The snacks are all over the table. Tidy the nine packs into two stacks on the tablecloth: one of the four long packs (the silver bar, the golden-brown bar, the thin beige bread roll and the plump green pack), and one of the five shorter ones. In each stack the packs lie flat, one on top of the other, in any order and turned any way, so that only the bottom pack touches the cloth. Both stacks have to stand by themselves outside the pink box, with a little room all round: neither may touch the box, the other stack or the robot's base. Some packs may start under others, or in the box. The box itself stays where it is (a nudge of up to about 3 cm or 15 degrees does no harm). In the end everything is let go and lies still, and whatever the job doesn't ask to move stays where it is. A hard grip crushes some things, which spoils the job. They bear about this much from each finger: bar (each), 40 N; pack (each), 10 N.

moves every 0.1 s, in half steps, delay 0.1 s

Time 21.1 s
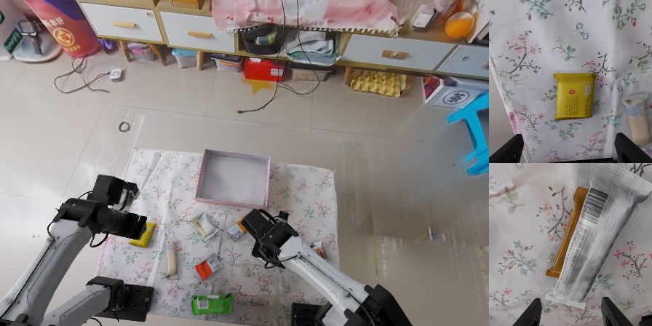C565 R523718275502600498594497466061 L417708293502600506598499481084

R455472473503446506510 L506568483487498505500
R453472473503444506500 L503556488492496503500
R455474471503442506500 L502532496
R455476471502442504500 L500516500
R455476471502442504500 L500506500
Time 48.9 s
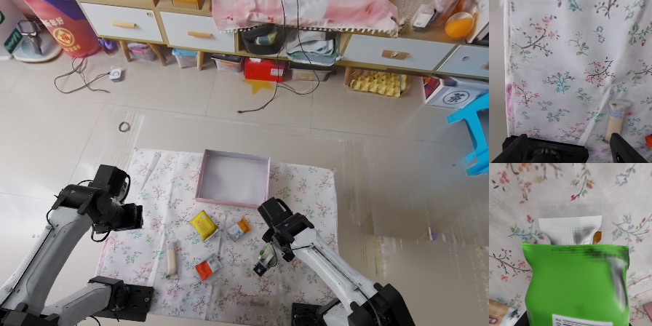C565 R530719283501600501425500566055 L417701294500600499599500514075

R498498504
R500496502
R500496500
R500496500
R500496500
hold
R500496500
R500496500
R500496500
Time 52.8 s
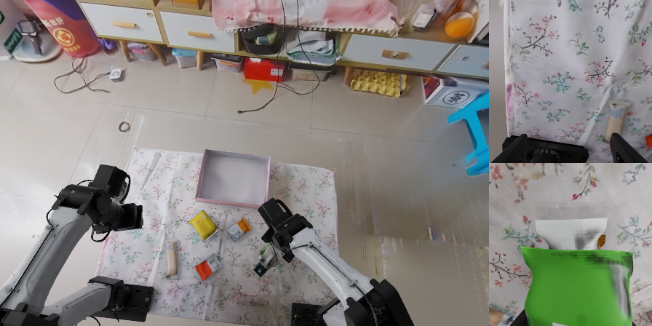C565 R530721283501600501424500565060 L417701294500600499599500514075

R498498500500500500508
R500498500500500500505
R500498500
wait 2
R500474500
R500448500
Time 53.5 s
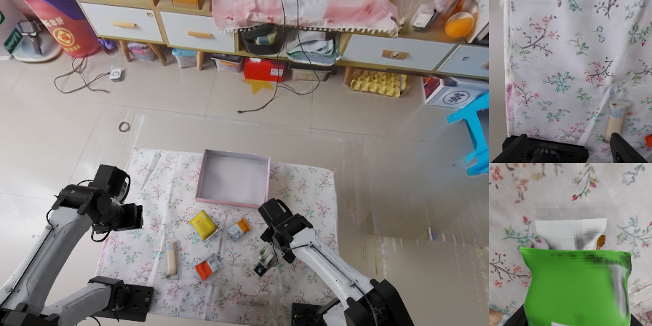C565 R530721283501600500424500565068 L417701294500600499599500514075

R491408505500504500500
R483378508502506502500
R460406514500510500500
R445450510494512497500
R437488507491514495500
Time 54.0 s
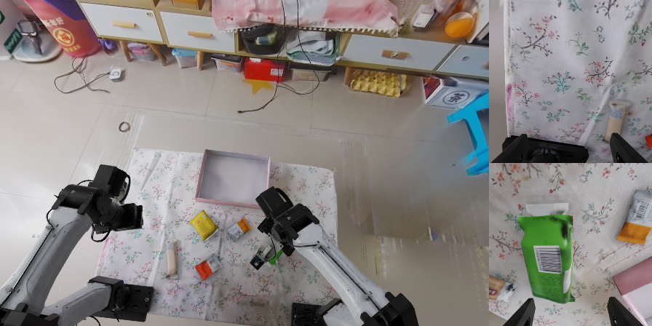C565 R525704287498600505425495566068 L417701294500600499599500514075

R432518514491518493500
R429524522494520495500
R426526528498520498500
R426534534500520500500
R428542534502518502500
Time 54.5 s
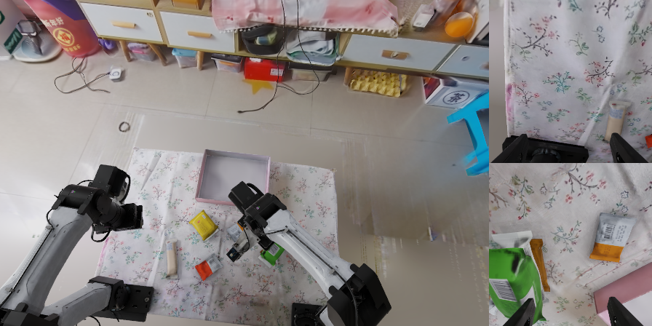C565 R512708291501600499429501571068 L417701294500600499599500514075

R432544533504518502500
R449530524504514502500
R459528522504512502500
R468530519504512502500
R470534517504510502500
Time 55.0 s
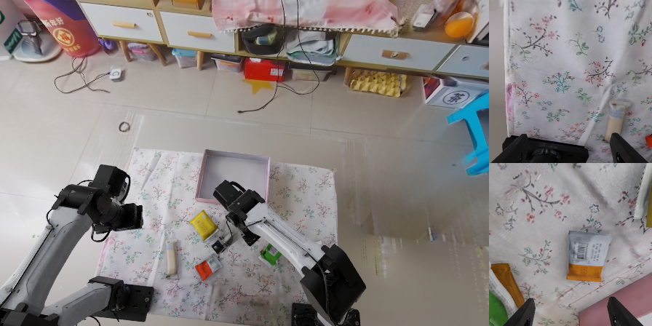C565 R504715294502600499434502575068 L417701294500600499599500514075

R472534513504508502500
R477530511504506502500
R481526508502506502500
R488528503
R492532499
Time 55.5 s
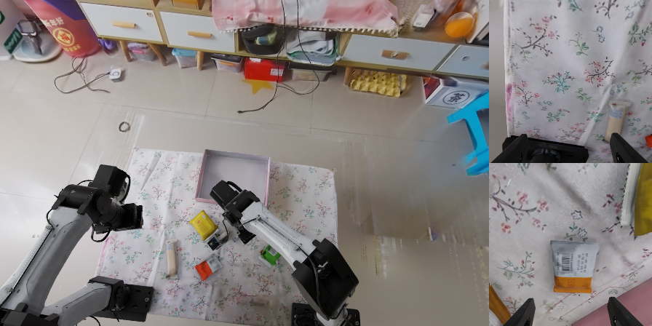C565 R500719296500600501437499578068 L417701294500600499599500514075

R494534497
R494534497
R492528497
R492520497
R494516497
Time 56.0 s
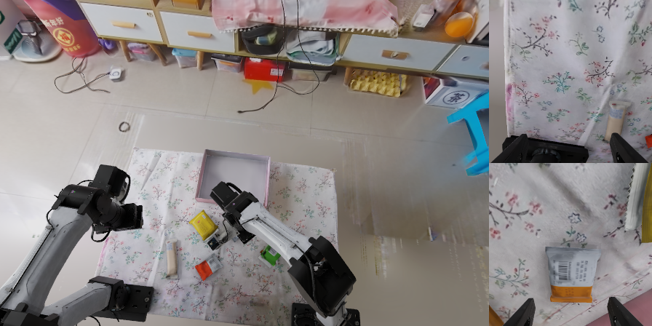C565 R500723297500600501437499578068 L417701294500600499599500514075

R496516496
R496516496
R497516494
R497514494
R498508496
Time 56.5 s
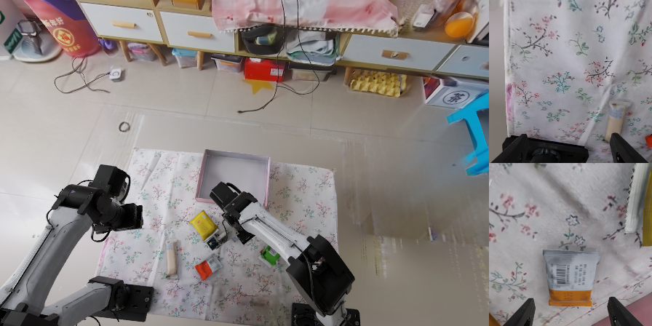C565 R500724297500600501438499578068 L417701294500600499599500514075

hold
hold
hold
R500504502
R502510504500502498500
R502514504
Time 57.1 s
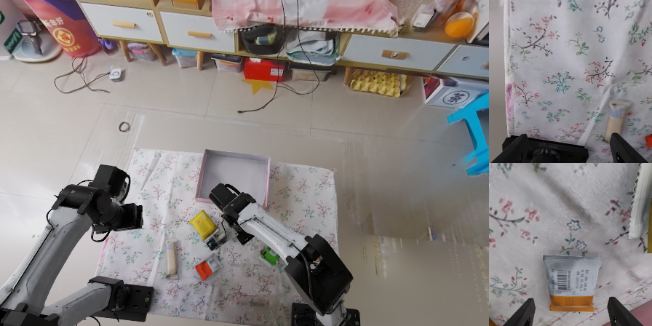C565 R499725296500600500438500579068 L417701294500600499599500514075

R504518504
R504518504
R504516504
R502516504
R502514504
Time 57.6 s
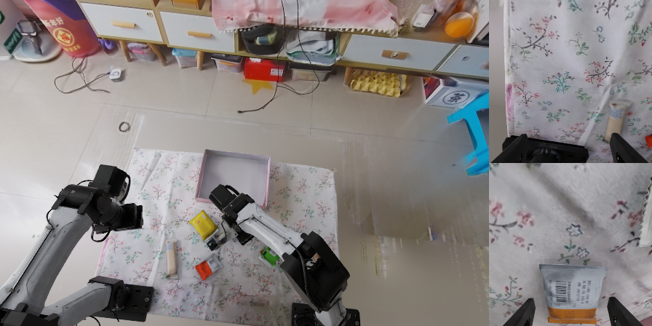C565 R499728296501600500439501579068 L417701294500600499599500514075

R502510504
R500500500
hold
R500498500
R500496500
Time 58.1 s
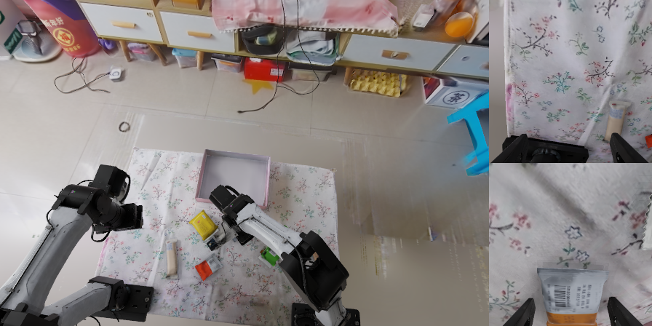C565 R499729296501600500439501579068 L417701294500600499599500514075

hold
R502500502
R504504504
R504504504
R504504502
R504504502
R504504502
R504504502
R504504502
R500500500
hold
R500498500
R502496500
R502494500
R502492500
R502490500
R502490500
R502490500500500500475
R502490500500500500475
R502490500500500500487
R502490500
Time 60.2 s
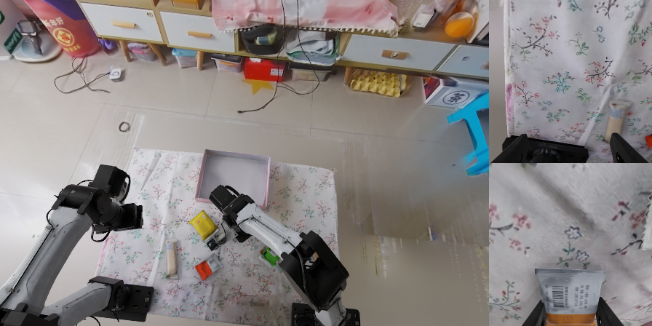C565 R499729296501600500439501579045 L417701294500600499599500514075

R502492500
R500492500
R500492500
R500492500
R500492500
R500492502
R498492504
R496492504
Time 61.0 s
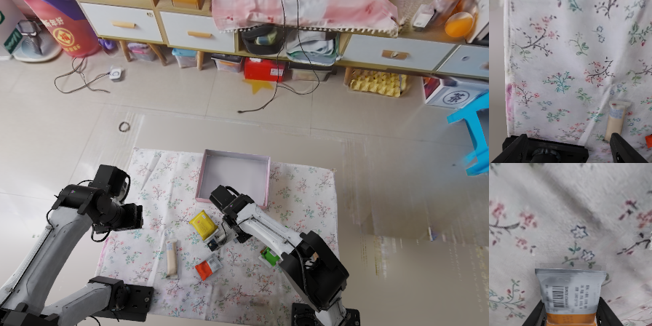C565 R500729296502600499439502579045 L417701294500600499599500514075

R493494505
R493494505
R495496506
R495498506
R496498504
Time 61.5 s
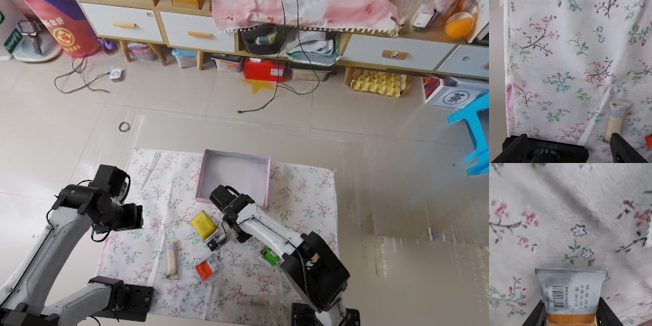C565 R500728296502600499439502579045 L417701294500600499599500514075

R496500504
hold
hold
R498484502500506500500
R498464502500514500500
R496452500500530500500
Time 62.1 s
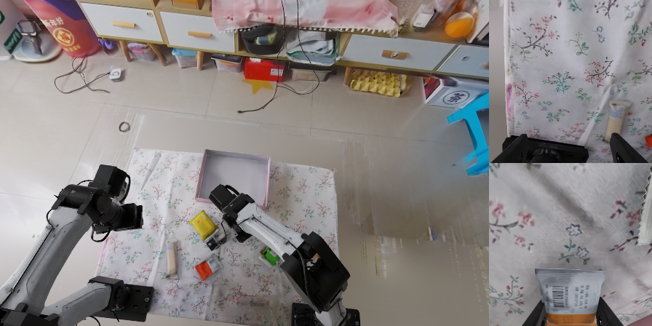C565 R499727297501600500440500580045 L417701294500600499599500514075

R500450496498544498500
R499456490496552498500
R495462487494558495500
R485468486494560495500
R477472487494560495500
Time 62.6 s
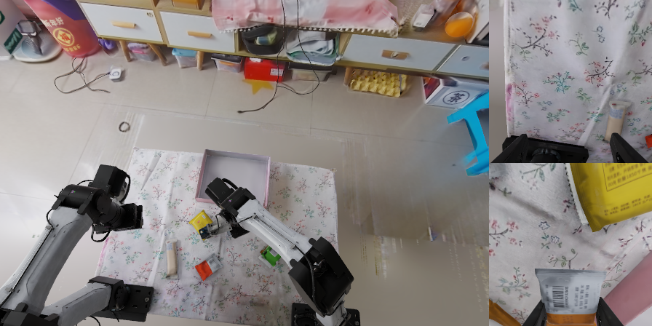C565 R496717299498600502462497593045 L417701294500600499599500514075

R471484489494562495500
R471500487491562493500
R471518487489564491500
R469530488487564488500
R469534488489564489500
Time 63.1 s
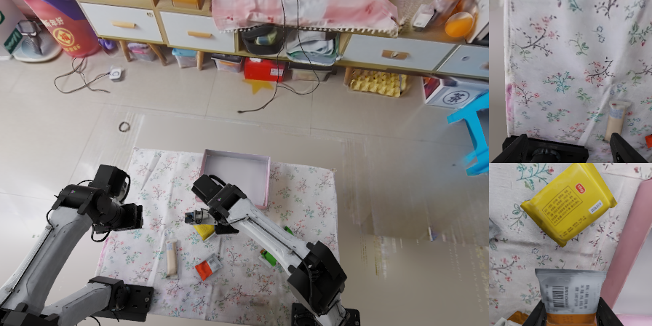C565 R488709299496600504497495600045 L417701294500600499599500514075

R467532492491564491500
R467532492491564491500
R466534494491564491500
R464538494491564491500
R467540492491562491500
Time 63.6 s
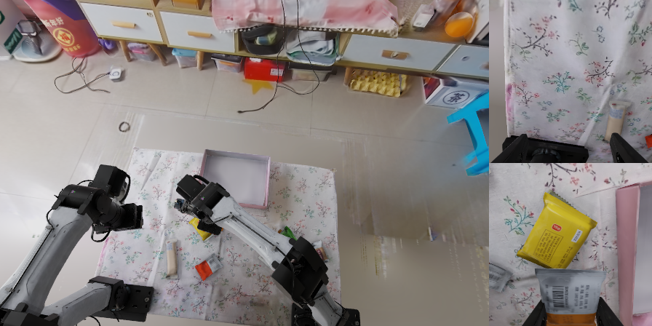C565 R480710299496600503529498596045 L417701294500600499599500514075

R481538492493546491500
R485538492493542491500
R487538492493538489500
R482538496493538491500
R487540494493530491500
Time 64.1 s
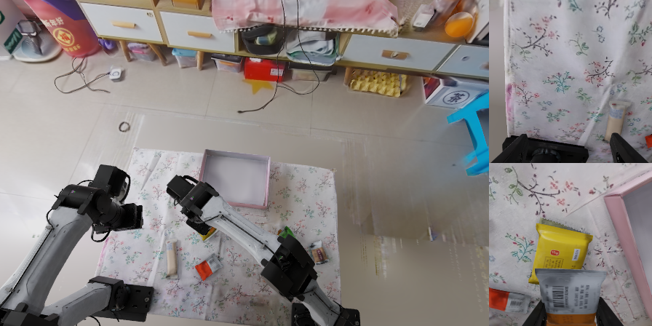C565 R473711300497600503557499582045 L417701294500600499599500514075

R493542491493526489500
R493544493495524489500
R491546493495522491500
R493548493495522491500
R496544496495516491500
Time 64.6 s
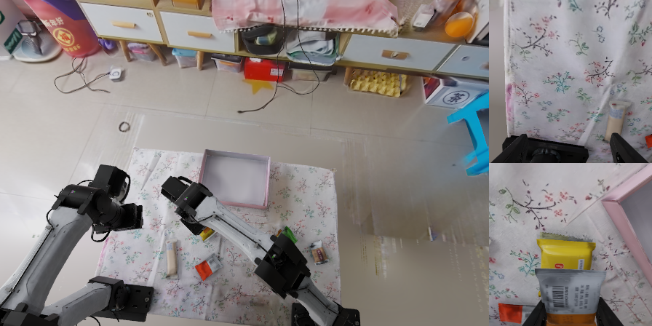C565 R471713300497600502567500574045 L417701294500600499599500514075

R496538498497512492500
R498536498497506494500
R500534496497504492500
R503534494497502492500
R503534494497502492500
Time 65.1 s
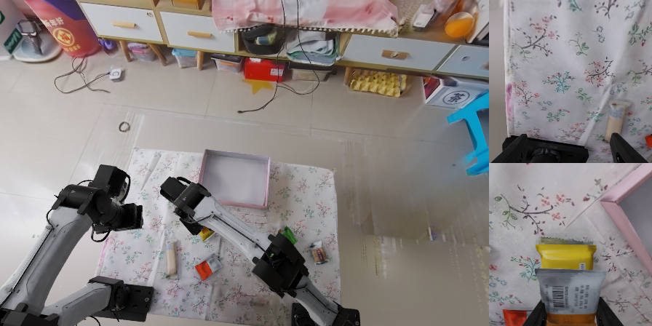C565 R470714300498600502572500569045 L417701294500600499599500514075

R503532494497502494500
R502522496
R502510500
R502504500
R502504500
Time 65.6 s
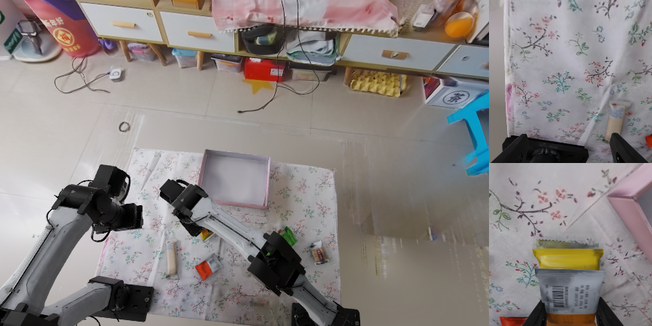C565 R470718299500600500573500569045 L417701294500600499599500514075

R502504500
R502504500
hold
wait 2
R502504498
R502506496
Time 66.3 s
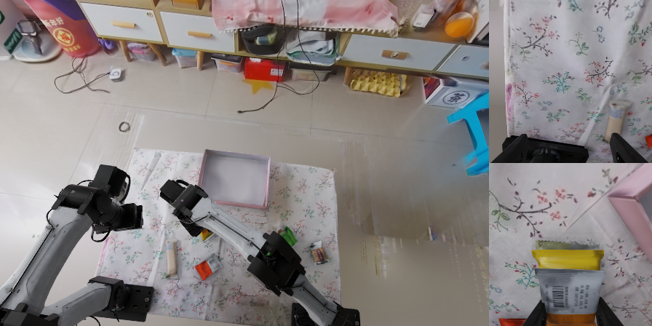C565 R470718299500600500573500569045 L417701294500600499599500514075

R502506496
hold
R498494502
R498492500
R498492500
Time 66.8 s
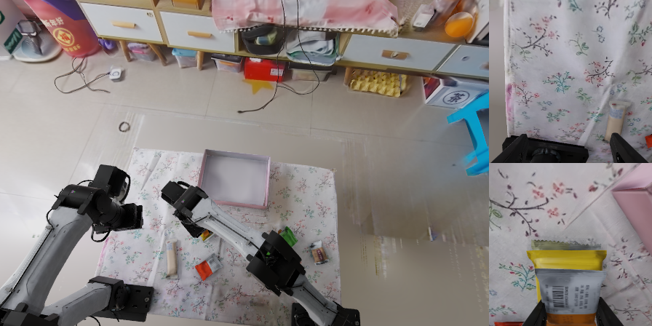C565 R470720298501600499573499569045 L417701294500600499599500514075

R498492500
R500500500500500500500
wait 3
R500498500500500500506
R500498500500500500506
R500498500500500500512
R500498500500500500508
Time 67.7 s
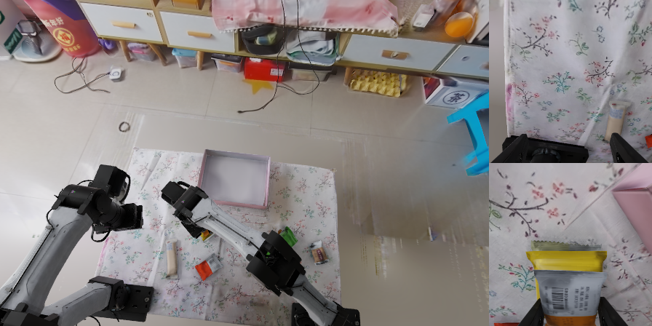C565 R470721298501600499573499568052 L417701294500600499599500514075

hold
hold
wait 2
R504472498
R506448499500502500500
R533436494500508500500
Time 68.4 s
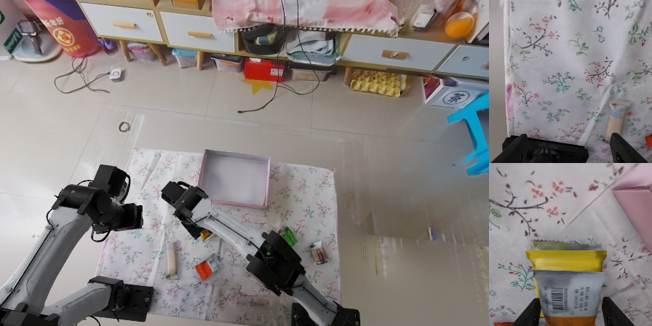C565 R471720298502600499573499568058 L417701294500600499599500514075

R556434488502512502500
R578438483500514500500
R586446486502514502507 L515506494500508500500
R583456493505516507507 L530510485500516500500
R586472490504516504500 L540514480500520500500
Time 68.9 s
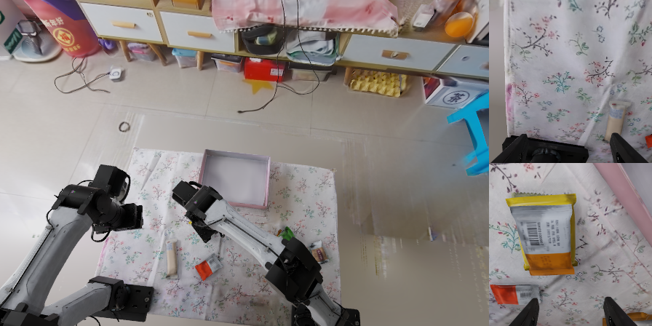C565 R483711294504600498577499564062 L417701293500600499599500513075

R582476491505514507500 L551518474500526500500
R577478495505514507500 L555520472500528500500
R577478495505514507500 L557522472500528500500
R577478495505514507500 L557522472502528500500
R580480491505512507500 L559522474502528500500
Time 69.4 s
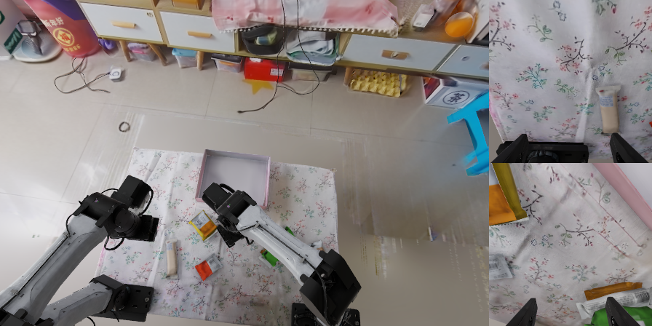C565 R501708290504600497583499556064 L428705288499600498600501492075

R580482489505512507500 L559522474502528498500
R580482489506510505500 L559522474502528498500
R580482489506510505500 L559524472500528500500
R582484487504508504500 L559526472500528500500
R584486485504508502500 L559528472498528502500
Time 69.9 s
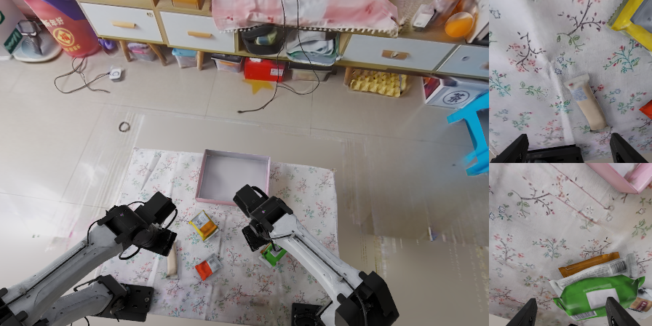C565 R519706287502600498589499546064 L440708282500600500595500469075

R584486485504506502500 L557530472498528502500
R584488483502506502500 L559528472498528500500
R587488480500506500500 L561528473500528500500
R589488476500506500500 L561528473500530500500
R588488474498504500500 L561526473500530500500
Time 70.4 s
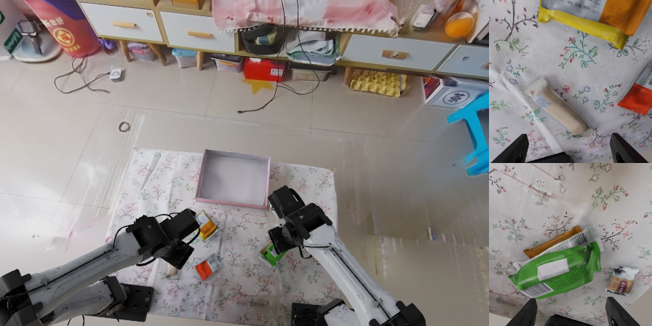C565 R536703284500600500593500536064 L452713276499600499586500448075

R588496472498504500500 L565524475500530500500
R588502472498502500500 L569522478500532498500
R586510471496502500500 L573520478502532496500
R575528474498502500500 L571520480503532494500
R565546479498500500500 L567520479500532496500
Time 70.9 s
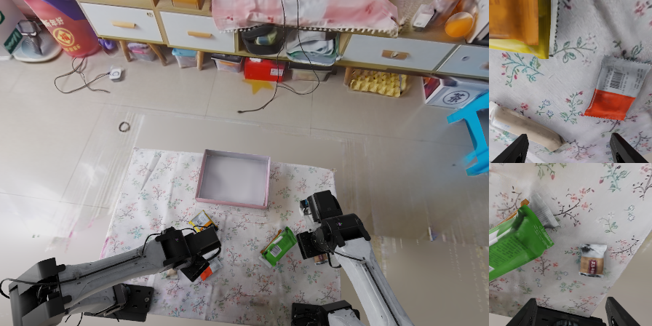C565 R555703280500600500596500526064 L463718270498600499573501432075

R552554484500500500500 L561520481500530496500
R532536498 L546514487500522496500
R517532508508496501500 L533514492500518496500
R509532513508496501500 L527514495500514498500
R509536509506498501500 L525516495500512498500
